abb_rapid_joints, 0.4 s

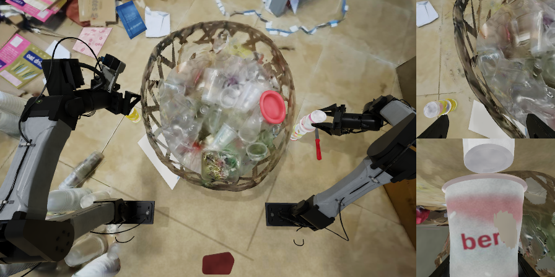R joints -37 134 92 -72 -53 60, 363 -419 221, 28 78 -55, -94 34 0, 56. L joints 3 83 71 -43 24 23, 375 263 401, 56 -38 -74, -49 -87 8, 82. Camera 82 2 964, 25 1 -97, 1 -100 -1
T_ROB_R: MoveAbsJ [-37.1,134.3,92.3,-72.2,-52.7,60.3], vmax, fine, tool0;
T_ROB_R: g_MoveTo 55.9;
T_ROB_L: MoveAbsJ [3.4,82.9,71.4,-42.9,24.4,23.0], vmax, fine, tool0;
T_ROB_L: g_MoveTo 81.9;

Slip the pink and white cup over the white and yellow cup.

T_ROB_R: MoveAbsJ [-38.0,136.5,91.7,-70.4,-53.2,58.4], vmax, fine, tool0;
T_ROB_R: g_MoveTo 53.7;
T_ROB_L: g_MoveTo 82.5;
